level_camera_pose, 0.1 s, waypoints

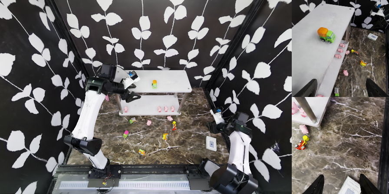R 432 726 362, -18 77 61, 96 1 27, 58. L -47 512 448, 77 56 30, 36 0 -93, 78. Camera 906, 1 78 63, 100 -1 0
R608682340482577561596501527058 L488628362577556530536500407078

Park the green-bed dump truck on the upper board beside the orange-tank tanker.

R608681341482577561596501527059 L481639351551579535555500417079
